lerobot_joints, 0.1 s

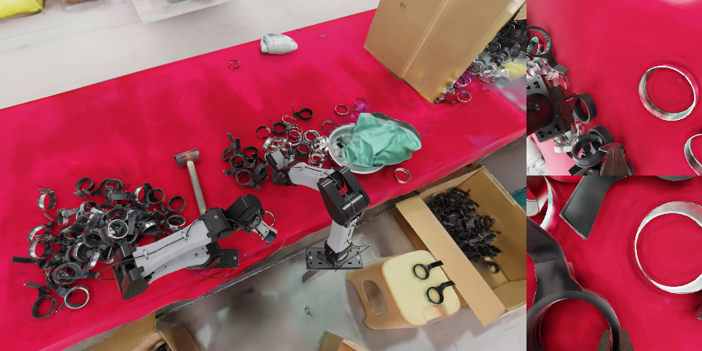R joints 35 103 58 -26 20 43, 338 -66 30, 45 -11 -89, -21 -98 1, 7. L joints -58 42 30 -37 -7 83, 143 42 124, 45 -49 -75, -50 55 -66, 0. Camera -173 36 978, 48 0 -88, -1 -100 0
{"right_j1.pos": 34.6, "right_j2.pos": 102.6, "right_j3.pos": 58.0, "right_j4.pos": -26.0, "right_j5.pos": 20.0, "right_j6.pos": 43.3, "right_grip.pos": 8, "left_j1.pos": -58.0, "left_j2.pos": 42.0, "left_j3.pos": 30.0, "left_j4.pos": -36.7, "left_j5.pos": -7.0, "left_j6.pos": 82.7, "left_grip.pos": 0}

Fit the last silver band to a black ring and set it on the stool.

{"right_j1.pos": 34.5, "right_j2.pos": 102.2, "right_j3.pos": 58.0, "right_j4.pos": -26.6, "right_j5.pos": 19.8, "right_j6.pos": 43.2, "right_grip.pos": 0, "left_j1.pos": -58.0, "left_j2.pos": 42.0, "left_j3.pos": 30.0, "left_j4.pos": -36.7, "left_j5.pos": -7.0, "left_j6.pos": 82.7, "left_grip.pos": 0}
